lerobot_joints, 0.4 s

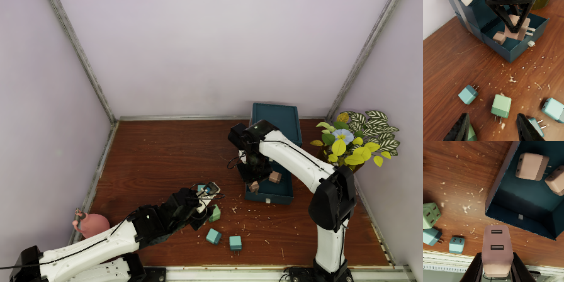R joints 36 112 106 -88 3 19, 285 -96 160, -4 -9 -100, 31 -95 7, 28. L joints -59 55 38 -21 -13 2, 198 69 180, 60 -52 -61, -74 -66 -15, 51. Camera -122 48 893, 63 1 -78, 1 -100 0
{"right_j1.pos": 36.1, "right_j2.pos": 112.2, "right_j3.pos": 105.7, "right_j4.pos": -88.5, "right_j5.pos": 2.9, "right_j6.pos": 19.3, "right_grip.pos": 28, "left_j1.pos": -58.7, "left_j2.pos": 54.6, "left_j3.pos": 38.4, "left_j4.pos": -21.1, "left_j5.pos": -12.8, "left_j6.pos": 2.2, "left_grip.pos": 52}

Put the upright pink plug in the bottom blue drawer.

{"right_j1.pos": 28.3, "right_j2.pos": 107.1, "right_j3.pos": 97.2, "right_j4.pos": -83.3, "right_j5.pos": 8.6, "right_j6.pos": -1.9, "right_grip.pos": 13, "left_j1.pos": -58.7, "left_j2.pos": 54.6, "left_j3.pos": 38.4, "left_j4.pos": -21.1, "left_j5.pos": -12.8, "left_j6.pos": 2.2, "left_grip.pos": 51}
